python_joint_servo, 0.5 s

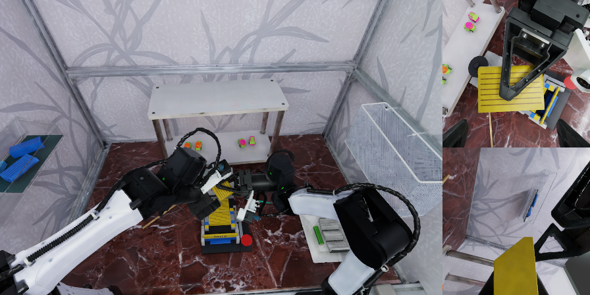R joints 26 95 45 50 -64 -111, 287 3 245, -1 100 0, -34 0 94, 25. L joints -47 78 79 -49 -4 18, 253 38 273, 49 -45 -75, -84 -48 -26, 89. Camera -116 22 828, 70 -4 -72, -6 -100 0
right.servo_j([0.446, 1.658, 0.789, 0.876, -1.116, -1.934])
right.gripper.move(0.025)
left.servo_j([-0.819, 1.361, 1.385, -0.858, -0.070, 0.312])
left.gripper.move(0.089)

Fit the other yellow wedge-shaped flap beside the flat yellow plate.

right.servo_j([0.443, 1.669, 0.767, 0.850, -1.107, -1.938])
right.gripper.move(0.014)
left.servo_j([-0.821, 1.372, 1.360, -0.832, -0.086, 0.301])
